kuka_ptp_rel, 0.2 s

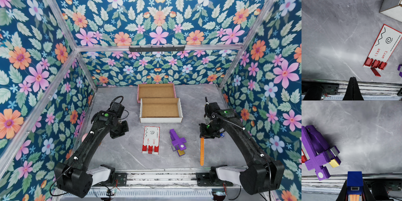R joints 9 73 67 -81 -9 19, 202 -247 157, 0 15 -99, -16 -98 -15, 21. L joints -17 72 67 -74 7 -34, 219 224 167, 14 -15 -98, 28 -94 18, 0. Camera -107 50 910, 61 1 -79, 0 -100 -2

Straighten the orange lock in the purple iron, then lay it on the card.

R: PTP_REL {A1 4.14, A2 0.08, A3 0.03, A4 0.85, A5 1.00, A6 -4.11}
R: GRIP(0.0)
L: PTP_REL {A1 0.34, A2 0.03, A3 -0.02, A4 0.13, A5 0.37, A6 0.03}
